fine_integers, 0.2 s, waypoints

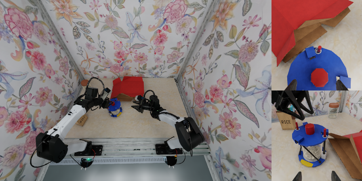R 296 -38 180, 31 92 -23, 95 -32 -1, 40. L 324 154 194, 50 -53 -69, -69 -73 6, 54. Camera -121 -50 881, 63 -1 -78, -2 -100 0
29566,-3802,18026,-16387,-11651,-12882,4047,32378,15419,19409,24382,-9374,10130,5356

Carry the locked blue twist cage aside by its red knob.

29563,-3800,18029,-16371,-11652,-12892,4033,31004,16269,18645,25516,-10136,8929,5427
